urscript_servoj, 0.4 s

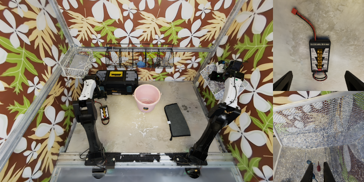R joints -29 128 143 -61 -22 -12, 526 -523 287, 74 0 -68, -10 -99 -12, 15. L joints 8 122 113 -82 1 -10, 402 365 126, -2 -1 -100, 30 -95 0, 89. Camera -117 66 894, 63 0 -78, 0 -100 0
servoj([-0.5143, 2.2419, 2.4966, -1.0570, -0.3755, -0.2091]) # right
rq_move(214) # right
servoj([0.1327, 2.1289, 1.9659, -1.4239, 0.0161, -0.1719]) # left
rq_move(11) # left

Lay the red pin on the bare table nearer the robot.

servoj([-0.5141, 2.2324, 2.4818, -1.0502, -0.3784, -0.2109]) # right
rq_move(216) # right
rq_move(12) # left
